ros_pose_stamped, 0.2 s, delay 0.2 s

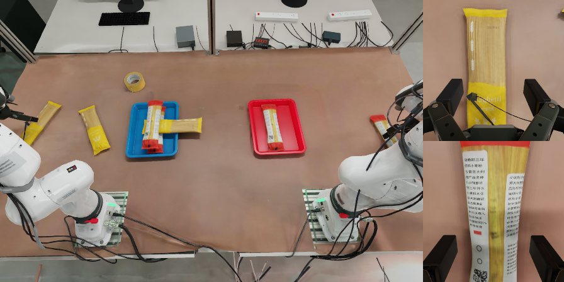R 323 -904 45, 0 0 -100, 13 -99 0, 82. L 463 958 95, 36 -15 -92, -36 -93 1, 82. Camera -184 5 1073, 44 1 -90, -2 -100 -2
right_pose: {position: {x: 0.3230, y: -0.9043, z: 0.0454}, orientation: {x: 0.998, y: 0.066, z: 0.001, w: 0.000}}
right_gripper: {position: 0.0824}
left_pose: {position: {x: 0.4626, y: 0.9578, z: 0.0950}, orientation: {x: 0.963, y: -0.181, z: 0.195, w: 0.041}}
left_gripper: {position: 0.0824}

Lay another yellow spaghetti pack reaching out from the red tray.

right_pose: {position: {x: 0.3230, y: -0.9040, z: 0.0452}, orientation: {x: 0.998, y: 0.067, z: 0.001, w: 0.000}}
right_gripper: {position: 0.0826}
left_pose: {position: {x: 0.4666, y: 0.9730, z: 0.0561}, orientation: {x: 0.965, y: -0.180, z: 0.188, w: 0.032}}
left_gripper: {position: 0.0826}
